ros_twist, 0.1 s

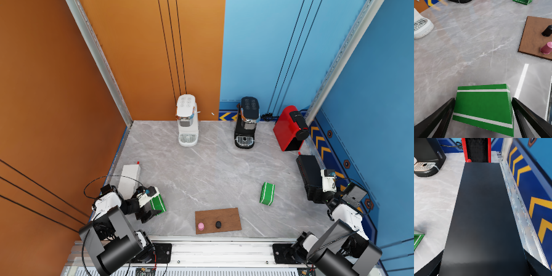R 251 -435 83, 77 -1 -64, -3 -100 -2, 81. L 190 297 59, 41 -63 -66, -87 -48 -8, 94. Camera -123 59 877, 64 1 -76, 1 -100 0

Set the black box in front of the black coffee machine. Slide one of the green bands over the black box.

right_twist: {linear: {x: 0.001, y: -0.004, z: 0.000}, angular: {x: -0.02, y: 0.01, z: 0.01}}
right_gripper: {position: 0.039}
left_twist: {linear: {x: 0.001, y: 0.004, z: 0.000}, angular: {x: 0.00, y: 0.00, z: 0.00}}
left_gripper: {position: 0.095}
